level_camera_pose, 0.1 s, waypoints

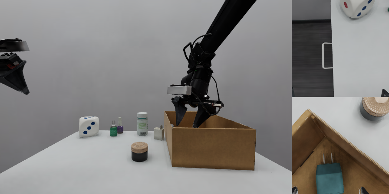R 125 96 370, -41 87 -27, -57 -1 82, 54. L -342 -11 299, 7 71 70, 100 0 -9, 78. Camera 194, 0 3 100, 100 1 0
R531524342459587473443499582054 L415497325507571570600500491078

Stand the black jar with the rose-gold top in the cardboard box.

R522511341457589485465499594065 L414497325506571570600500491079
